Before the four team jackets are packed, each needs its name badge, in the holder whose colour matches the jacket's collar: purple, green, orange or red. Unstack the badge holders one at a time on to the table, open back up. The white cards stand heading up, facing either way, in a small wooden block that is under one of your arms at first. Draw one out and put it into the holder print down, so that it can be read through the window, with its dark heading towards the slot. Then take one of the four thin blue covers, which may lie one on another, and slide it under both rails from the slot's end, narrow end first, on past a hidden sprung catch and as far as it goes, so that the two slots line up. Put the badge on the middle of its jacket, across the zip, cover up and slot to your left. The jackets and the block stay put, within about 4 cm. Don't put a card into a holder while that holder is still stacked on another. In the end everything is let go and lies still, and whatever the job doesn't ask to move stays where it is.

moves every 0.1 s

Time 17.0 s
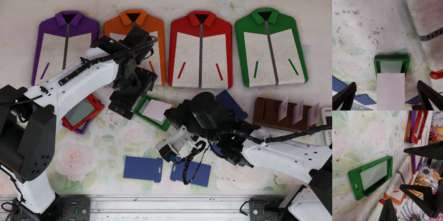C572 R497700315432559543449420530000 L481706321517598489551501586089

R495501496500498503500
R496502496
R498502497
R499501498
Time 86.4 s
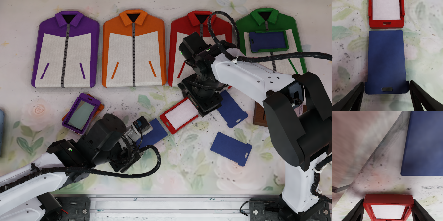C572 R517717322483598486558498418066 L477712295546583531556500417066

L505499506502498498490
L504500506
L503501505
L503501505
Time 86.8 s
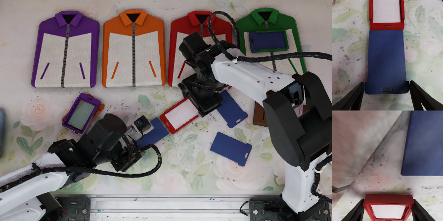C572 R517717322483598486558498418066 L478712296546583532557500418066

L502500504
L502499503
L501499502
hold
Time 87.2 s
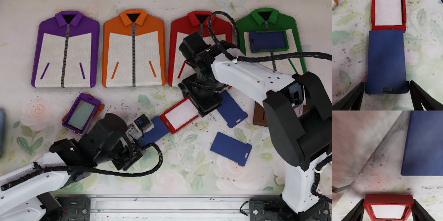C572 R517717322483598486558498418066 L479712297547582533558500418066

hold
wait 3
L503502500
L506503500
L508504501
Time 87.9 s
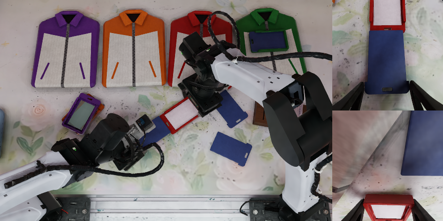C572 R517717322483598486558498418066 L480713297546582532557500418066

L508503502
L507502504
L507502505
L505501504
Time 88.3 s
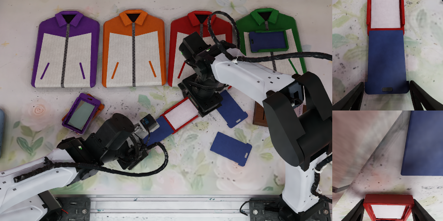C572 R517717322483598486558498418066 L481714297546582533557500418066

L503501503
hold
hold
hold
